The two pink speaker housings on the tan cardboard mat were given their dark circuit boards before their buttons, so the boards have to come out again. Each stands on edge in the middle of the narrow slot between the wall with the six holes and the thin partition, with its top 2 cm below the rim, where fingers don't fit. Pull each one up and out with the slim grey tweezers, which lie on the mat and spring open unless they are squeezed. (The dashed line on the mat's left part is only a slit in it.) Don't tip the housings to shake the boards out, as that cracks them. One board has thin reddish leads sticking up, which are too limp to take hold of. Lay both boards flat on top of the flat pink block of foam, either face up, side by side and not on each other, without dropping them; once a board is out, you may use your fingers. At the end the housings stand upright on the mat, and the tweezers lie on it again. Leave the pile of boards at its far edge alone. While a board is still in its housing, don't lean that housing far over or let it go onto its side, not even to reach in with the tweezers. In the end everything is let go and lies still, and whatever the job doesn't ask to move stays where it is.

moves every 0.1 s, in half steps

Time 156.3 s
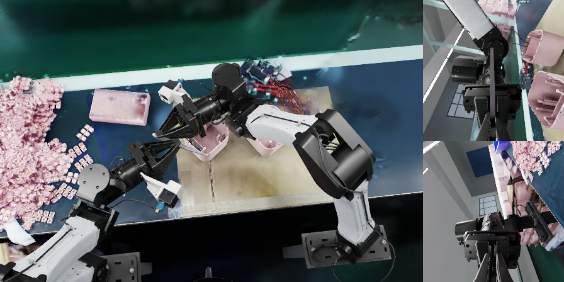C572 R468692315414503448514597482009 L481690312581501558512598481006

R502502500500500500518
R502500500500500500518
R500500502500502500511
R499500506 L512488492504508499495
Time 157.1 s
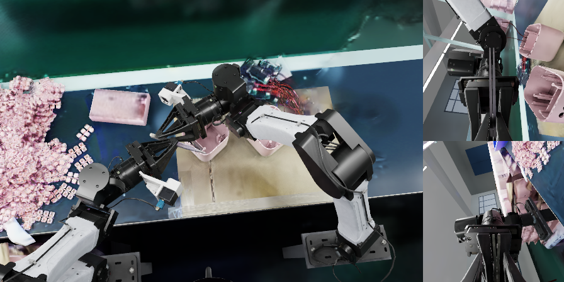C572 R469692314415503447514597482025 L480692313579504561511597479013

R497498506 L507486495506506499500
R498498502 L505486497506504499491
L504488499504502499491
L502490502504500499495
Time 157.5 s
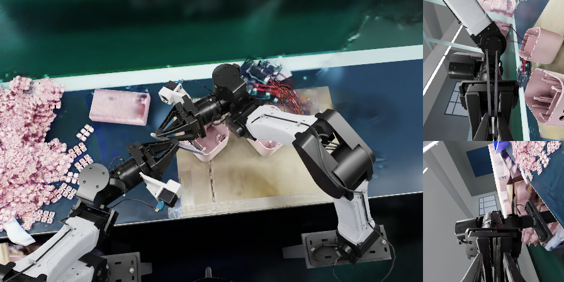C572 R469692315415503448514597482025 L481691313581503559511597480010

L502492502
L499494504
L499498504
hold
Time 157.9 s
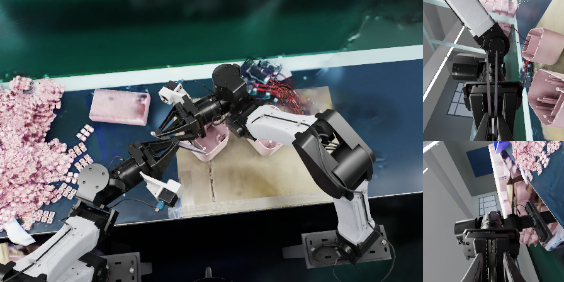C572 R469692315415503448514597482025 L481690313581502559512598481010

hold
hold
hold
L498500500500500502491
L498500500500500502491
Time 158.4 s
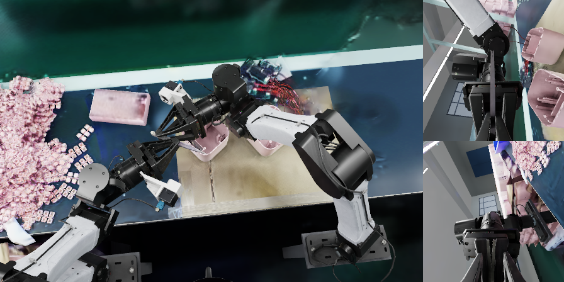C572 R469692315415503448514597482025 L481690313581502559512598482006

L498502500498500500495
L500502500498500500495
L500502498498500500495
L500502498498500500514
hold
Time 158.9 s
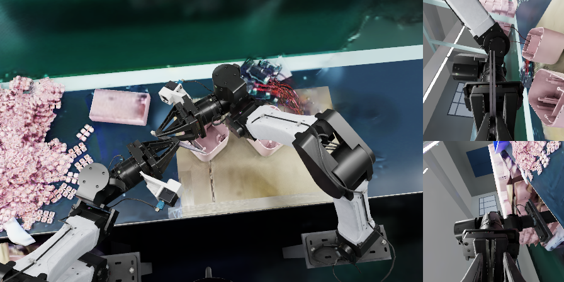C572 R469692315415503448514597482025 L481690313581502559512598482013

hold
L498504500498500500491
L498502500498500500491
L500502500498500500495
